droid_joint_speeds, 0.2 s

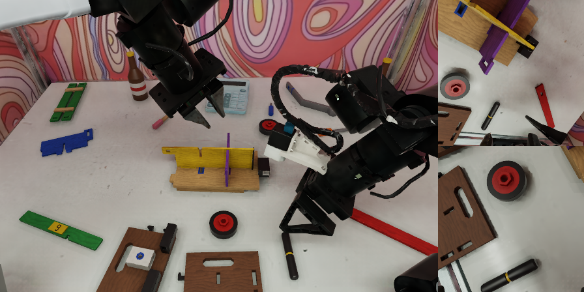R joints 27 55 39 -53 -27 -27, 147 -147 108, 8 54 -84, 86 -46 -22, 91. L joints -51 97 98 -65 4 -83, 243 -13 219, 21 -38 -90, 47 -77 44, 26. Camera -127 -34 495, 74 2 -68, 0 -100 -3

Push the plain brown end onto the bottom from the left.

[0.45, -0.45, -0.34, 0.17, 0.03, 0.05, 0.04, 0.19, 0.16, 0.29, -0.21, 0.38, -0.13, 0.73]
